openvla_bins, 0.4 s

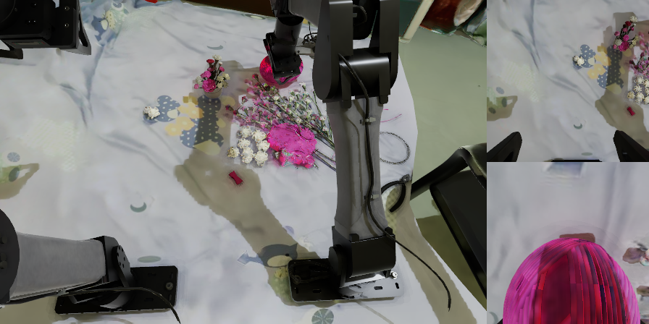R 96 -249 772, -1 28 96, 21 94 -28, 69. L -267 -158 392, -2 9 100, 100 -5 3, 92. Camera 562, 2 -52 -85

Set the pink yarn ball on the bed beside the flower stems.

125 130 128 128 128 128 176 128 128 128 128 128 128 255
